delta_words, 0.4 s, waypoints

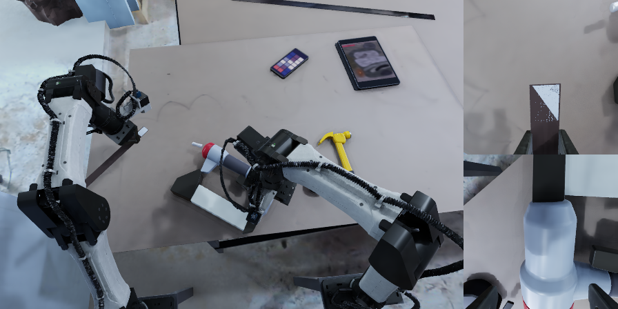R 88 681 202, 3 100 -2, -89 3 45, 76. L -300 648 354, 20 97 10, 77 -10 -63, 21. Camera 791, -2 91 42, 100 2 0

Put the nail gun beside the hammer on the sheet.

R left 3 down 39 away 4 tipaway 1 tipleft 1 open 1 L right 0 tipaway 0 close 21
